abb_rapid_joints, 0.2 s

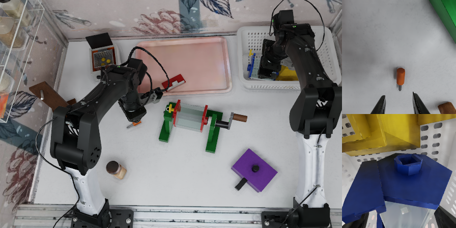R joints 3 146 139 -68 -7 105, 549 -264 70, 23 13 -96, -96 22 -20, 90. L joints -15 117 88 -66 -4 43, 352 218 60, -8 9 -99, -85 -53 2, 36. Camera -11 7 905, 40 8 -91, 2 -100 -8
T_ROB_R: MoveAbsJ [2.6,146.3,138.5,-67.7,-6.8,104.5], vmax, fine, tool0;
T_ROB_R: g_MoveTo 90.1;
T_ROB_L: MoveAbsJ [-14.8,117.5,88.3,-66.3,-3.8,42.6], vmax, fine, tool0;
T_ROB_L: g_MoveTo 35.5;

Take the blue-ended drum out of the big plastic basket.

T_ROB_R: MoveAbsJ [2.8,148.9,137.2,-65.3,-6.8,104.7], vmax, fine, tool0;
T_ROB_R: g_MoveTo 91.0;
T_ROB_L: g_MoveTo 36.2;
